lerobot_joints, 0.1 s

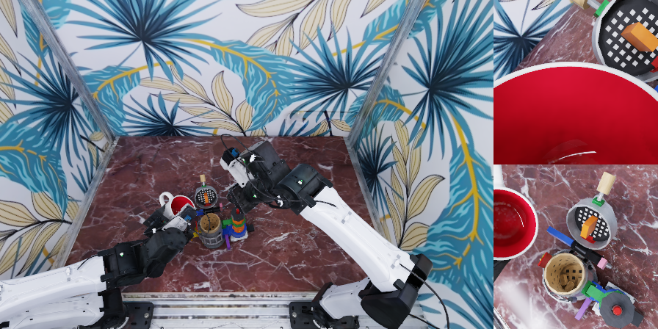R joints 45 79 90 -61 -8 5, 239 -40 312, 35 55 -76, 70 -69 -17, 29. L joints -63 55 35 -21 -53 6, 234 140 197, 91 -4 -41, -31 -73 -61, 83. Camera -109 -65 883, 62 -1 -78, 0 -100 1
{"right_j1.pos": 45.0, "right_j2.pos": 78.9, "right_j3.pos": 90.5, "right_j4.pos": -61.1, "right_j5.pos": -7.6, "right_j6.pos": 5.4, "right_grip.pos": 31, "left_j1.pos": -63.2, "left_j2.pos": 55.4, "left_j3.pos": 34.6, "left_j4.pos": -21.5, "left_j5.pos": -53.4, "left_j6.pos": 6.1, "left_grip.pos": 88}

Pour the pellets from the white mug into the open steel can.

{"right_j1.pos": 45.0, "right_j2.pos": 78.9, "right_j3.pos": 90.5, "right_j4.pos": -61.1, "right_j5.pos": -7.6, "right_j6.pos": 5.4, "right_grip.pos": 31, "left_j1.pos": -63.5, "left_j2.pos": 55.1, "left_j3.pos": 33.4, "left_j4.pos": -21.7, "left_j5.pos": -53.4, "left_j6.pos": 5.8, "left_grip.pos": 74}
